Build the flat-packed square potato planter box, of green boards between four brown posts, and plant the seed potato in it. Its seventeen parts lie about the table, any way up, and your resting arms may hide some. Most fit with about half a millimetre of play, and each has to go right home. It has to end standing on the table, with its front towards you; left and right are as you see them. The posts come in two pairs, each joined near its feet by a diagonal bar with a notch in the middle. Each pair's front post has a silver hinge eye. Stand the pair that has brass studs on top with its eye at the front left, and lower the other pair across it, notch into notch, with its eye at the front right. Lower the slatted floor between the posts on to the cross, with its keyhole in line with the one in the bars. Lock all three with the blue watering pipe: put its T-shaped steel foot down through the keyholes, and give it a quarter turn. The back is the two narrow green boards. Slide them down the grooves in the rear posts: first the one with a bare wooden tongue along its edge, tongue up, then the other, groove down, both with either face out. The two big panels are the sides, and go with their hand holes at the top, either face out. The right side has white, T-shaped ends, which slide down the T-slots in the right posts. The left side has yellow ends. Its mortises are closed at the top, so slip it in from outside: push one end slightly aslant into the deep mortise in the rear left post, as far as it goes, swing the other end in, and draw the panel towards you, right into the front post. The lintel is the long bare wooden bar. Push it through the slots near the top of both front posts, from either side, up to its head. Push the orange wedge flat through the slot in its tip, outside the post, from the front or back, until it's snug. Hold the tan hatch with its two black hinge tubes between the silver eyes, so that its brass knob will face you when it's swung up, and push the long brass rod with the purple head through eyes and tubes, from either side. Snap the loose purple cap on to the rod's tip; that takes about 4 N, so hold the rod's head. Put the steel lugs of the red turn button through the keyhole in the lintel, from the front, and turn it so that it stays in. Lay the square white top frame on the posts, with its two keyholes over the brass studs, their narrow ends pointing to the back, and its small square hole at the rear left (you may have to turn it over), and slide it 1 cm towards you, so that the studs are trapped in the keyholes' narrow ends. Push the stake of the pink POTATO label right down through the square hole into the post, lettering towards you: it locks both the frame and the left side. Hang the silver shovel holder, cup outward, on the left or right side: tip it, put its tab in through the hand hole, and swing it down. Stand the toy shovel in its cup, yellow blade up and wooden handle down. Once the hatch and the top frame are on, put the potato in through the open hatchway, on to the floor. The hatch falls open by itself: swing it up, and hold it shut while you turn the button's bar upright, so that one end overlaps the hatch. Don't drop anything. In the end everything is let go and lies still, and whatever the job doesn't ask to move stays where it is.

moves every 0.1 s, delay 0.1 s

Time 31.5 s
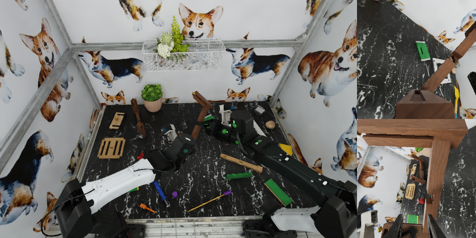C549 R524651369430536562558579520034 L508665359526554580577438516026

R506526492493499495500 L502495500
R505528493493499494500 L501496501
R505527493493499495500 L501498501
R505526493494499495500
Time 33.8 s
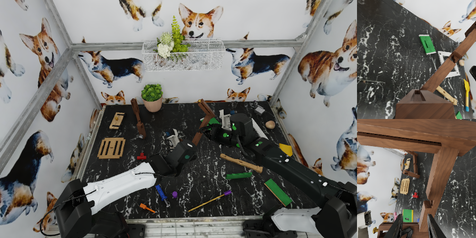C549 R526658366431543558562577516034 L508671354526558577585448511026

L482532484498502522490
L480537483498502525490
L482533486498501522490
L481536484497502524490
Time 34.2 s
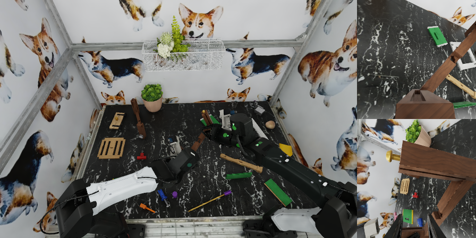C549 R526658366431543558562577516034 L506679349519563575593463507026

L480536484498501526490
L480531487498501523490
L481533487498501522490
L480530490499500520490
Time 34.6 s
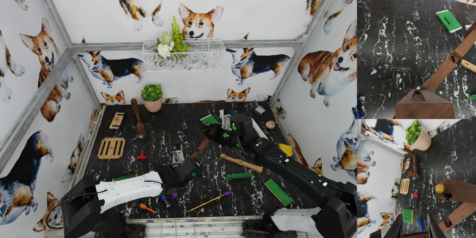C549 R526658366431543558562577516034 L505688343512568572598480503026

L481528491500499519490
L482525492500499518490
L484521495500498514490
L485518499501498510490
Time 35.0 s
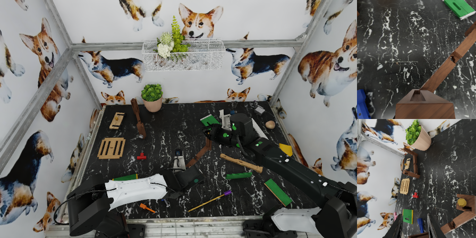C549 R526658366431543558562577516034 L503695341505571570600492501026

L485516500502497508490
L488514501502497507490
L490512503502497506490
L492512503502497506490
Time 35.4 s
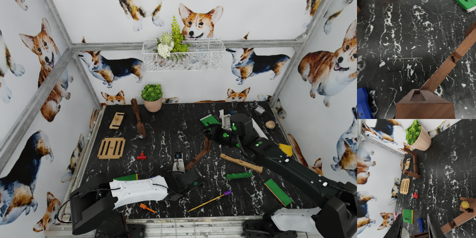C549 R526658366431543558562577516034 L501699340503571570600495501026

L491513502502497506490
L490510502502497506490
L490507502502497506490
L490504502502497505490
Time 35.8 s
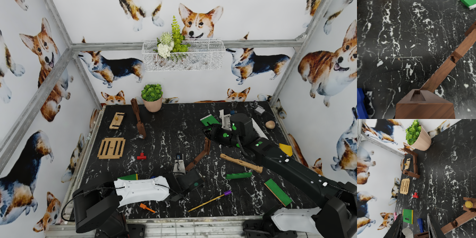C549 R526658366431543558562577516034 L501702340503572570600495501026

L490504502502497505490
L490504502502497506490
L489504501502498506490
L490504501502498506490
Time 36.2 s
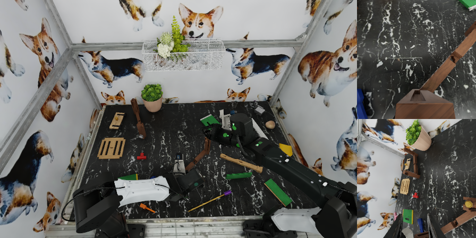C549 R526658366431543558562577516034 L501702340502571570600496501026

L492503500501498504490
L494502500500499503490
L496501499
L498500499
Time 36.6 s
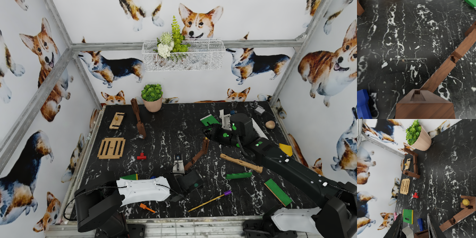C549 R526658366431543558562577516034 L499703341499570571600500502026

hold
hold
hold
hold
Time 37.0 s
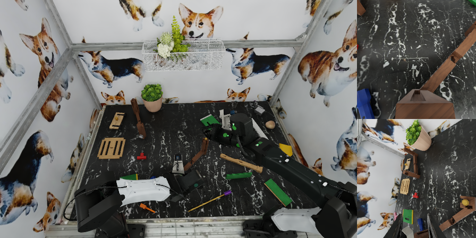C549 R526658366431543558562577516034 L499703340498570571600501502026

hold
L501503500
L501507500
L501507500
L502508500
L503508501
L504508501
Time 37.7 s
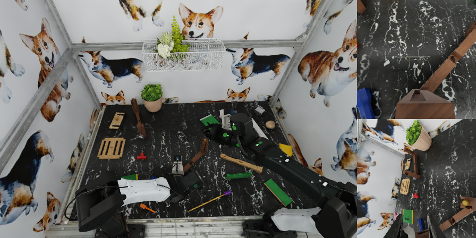C549 R526658366431543558562577516034 L498705340497571571600502503026

L504509501
L504510501
L504508501
L504506501
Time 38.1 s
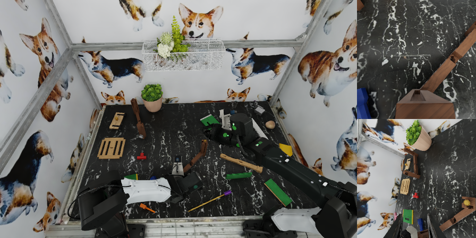C549 R526658366431543558562577516034 L498707340497570571600501503026

L503504500
L502503500
L501503500
L501503500
L502503500
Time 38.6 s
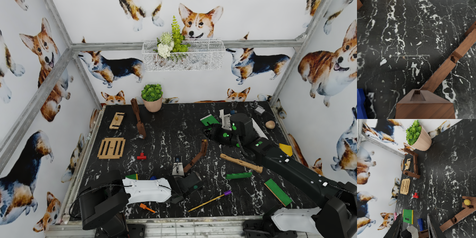C549 R526658366431543558562577516034 L499707340498570571600500503026

L501503500
L501502499
L501502499
L501502499
L501502499
L500502499
L500502499
L500502499
L500502499
L500502499
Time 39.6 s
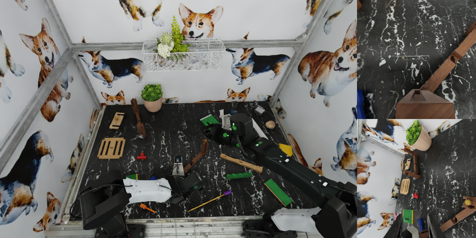C549 R526658366431543558562577516034 L499707341498570572600500503026

L500501500
L500500501500500500490
L500500501500500500514
L500500500500500500511
L500500500500500500510
L498499499
L498499499
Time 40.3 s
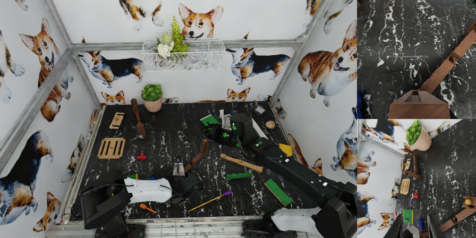C549 R526658366431543558562577516034 L500708341499569572600499502037

L497499499
L498499499
L498499499
L498499499
L499498499
hold
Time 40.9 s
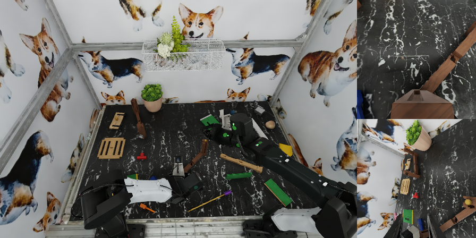C549 R526658366431543558562577516034 L499708341498570572600500502037

L500498500
L501498501
L501497501
L502497501
L502498501
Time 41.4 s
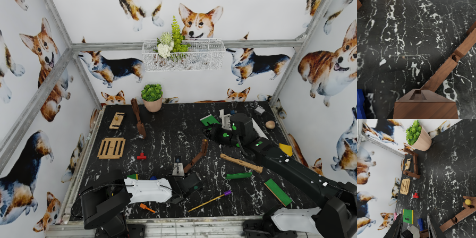C549 R526658366431543558562577516034 L499708340497570572600501502037

L501499501
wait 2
L502493494
L502488488
L501475476
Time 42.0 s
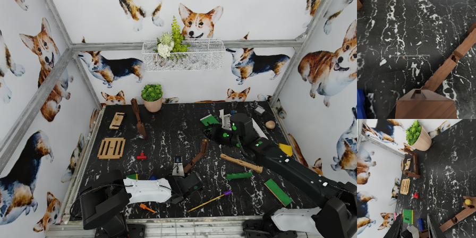C549 R526658366431543558562577516034 L499707340498570572600501502037

L501465467
L496452471
L488445480501497502500
L473446504499498505500
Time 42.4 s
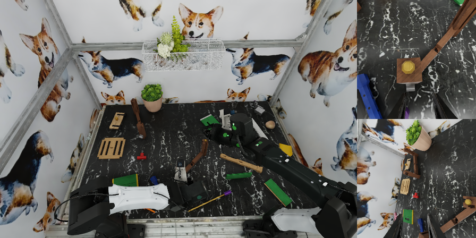C549 R526658366431543558562577516034 L503696330505570571600496498037

L461450523498501507500
L457467533497504509504
L462482533495508509500
L471492530493512508500
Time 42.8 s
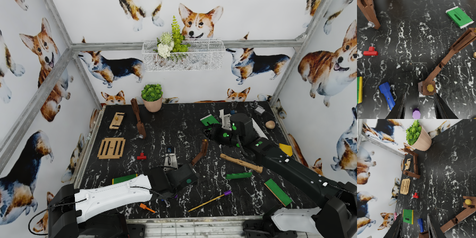C549 R526658366431543558562577516034 L492679337502570572600495502039

L485499519494512507500
L489500521495513504500
L489501525496514502500
L482500534496513501500
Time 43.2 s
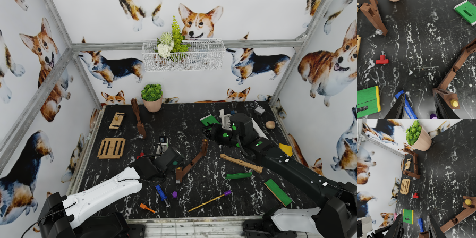C549 R526658366431543558562577516034 L484678345502574567600501496040

L488500526498511500500
L492502525498513500500
L492504528497514500500
L484505535497513500500
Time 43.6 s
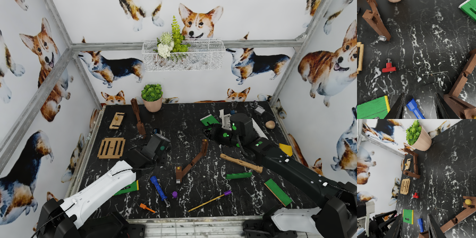C549 R526658366431543558562577516034 L476678353505577564599502490040

L490504529498511500500
L495502530499513499500
L494500534500514498500
L485502542499513498500
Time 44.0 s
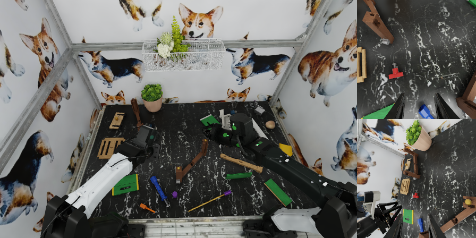C549 R526658366431543558562577516034 L469681360508581559598503483040

L490501534500511498500
L492502533500512498500
L492503534500513498500
L484505541500512498500
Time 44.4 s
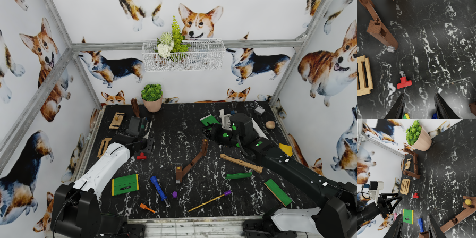C549 R526658366431543558562577516034 L462683369511583555597502476040

L487505532501510499500
L489506531501511499500
L488506533500512499500
L483507539500511498500
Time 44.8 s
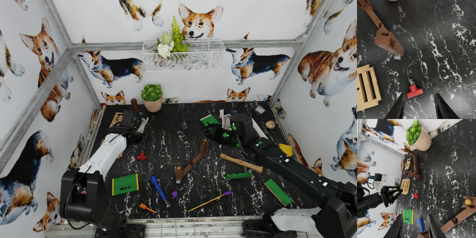C549 R526658366431543558562577516034 L456685378514584552595502470040

L485508531499509498500
L489510522498509498500
L493509518498509498500
L493509519498508498500
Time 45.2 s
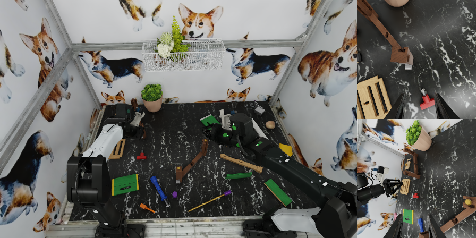C549 R526658366431543558562577516034 L450687387517585550594502465040

L492509517498507499500
L494509514498506498500
L495508511499505498500
L496508510499504498500
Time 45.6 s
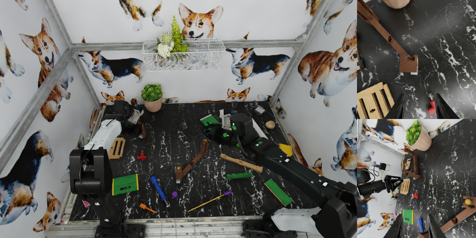C549 R526658366431543558562577516034 L447689391519586548592502460040

L496508510499504498500
L496507512499504498500
L495508512499504497500
L497507509499503497500
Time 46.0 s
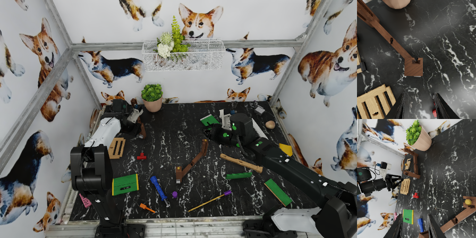C549 R526658366431543558562577516034 L445690393519586547591502458040

L499507506499502497500
L501506504499502497500
L502505504499502497500
L501505504499502497500
L501505505499502497500
